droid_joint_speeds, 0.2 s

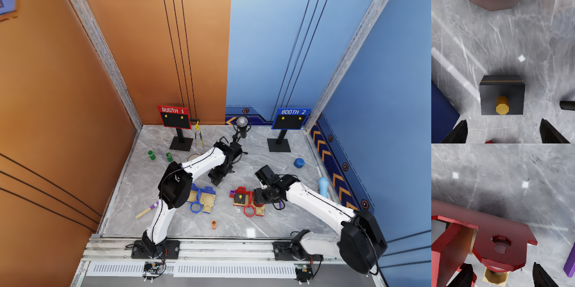R joints 34 74 47 -50 2 27, 207 -173 71, 20 9 -98, 12 -99 -6, 60. L joints -44 125 107 -72 -8 -95, 324 32 69, 10 10 -99, 78 -63 1, 72. Camera -122 41 892, 63 1 -78, 1 -100 -1

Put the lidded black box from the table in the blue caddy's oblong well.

[0.01, 0.01, 0.01, 0.00, 0.00, 0.01, 0.37, 0.00, 0.00, 0.00, 0.00, 0.00, 0.00, 0.23]
